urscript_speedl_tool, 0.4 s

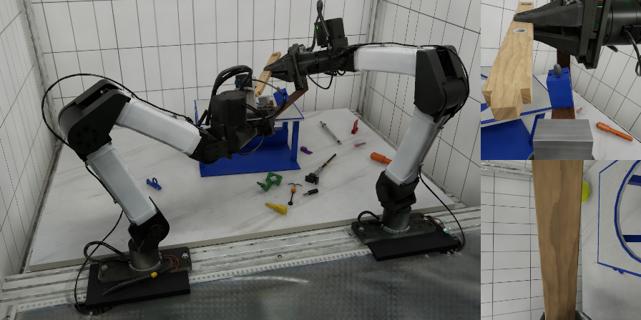R 77 364 1148, -92 26 30, 30 95 7, 12. L 66 417 994, 48 0 88, 85 -27 -46, 24. Camera 685, 0 49 87, 100 0 0

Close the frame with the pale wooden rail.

speedl(in_tool([-0.017, 0.011, -0.025, -0.02, 0.05, 0.01]), a=5) # right
rq_move(255) # right
speedl(in_tool([0.001, -0.007, 0.001, 0.04, 0.01, 0.00]), a=5) # left
rq_move(255) # left
